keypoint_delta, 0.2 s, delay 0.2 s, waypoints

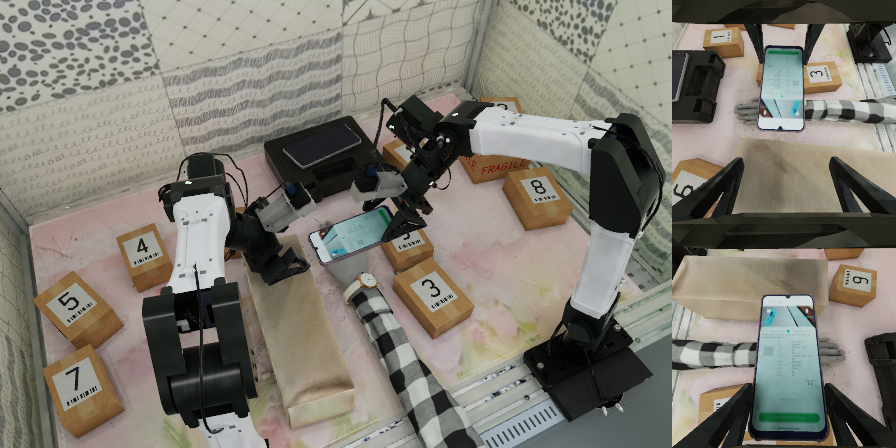R 78 745 596, -58 78 -26, -40 1 92, 74. L -73 721 521, 63 72 28, 43 -2 -90, 91. Camera 909, 0 78 62, 100 0 0

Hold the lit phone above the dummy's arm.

R497496499476487528506488452 L501500500501502495497501503
